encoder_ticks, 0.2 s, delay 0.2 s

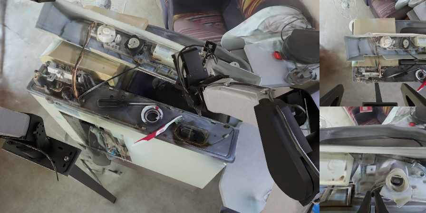R joints 47 109 60 -3 27 38, 361 -30 62, 70 10 -70, 3 -99 -11, 7. L joints 14 76 99 -85 7 11, 268 355 326, 47 0 -88, 2 -100 0, 92. Camera -76 -77 705, 42 16 -89, 36 -93 0
2579,3284,2736,2016,2356,2480,7,2202,2907,3174,1080,2127,2172,92

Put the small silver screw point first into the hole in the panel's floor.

2563,3320,2782,2055,2320,2449,3,2202,2907,3174,1080,2127,2172,92
